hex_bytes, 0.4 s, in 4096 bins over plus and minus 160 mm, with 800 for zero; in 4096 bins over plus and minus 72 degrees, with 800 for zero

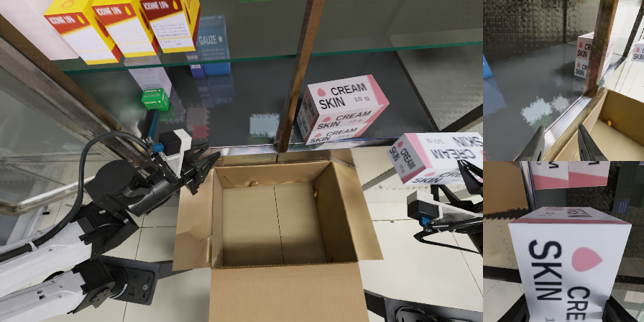R 398 393 140, -2 17 99, 3 -99 17, 63. L -97 383 206, 74 14 66, 67 -2 -74, 31. Camera 600, -6 90 42, 100 7 0

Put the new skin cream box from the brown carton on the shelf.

8167F97F58138028035EA8128187DE801808801AC8
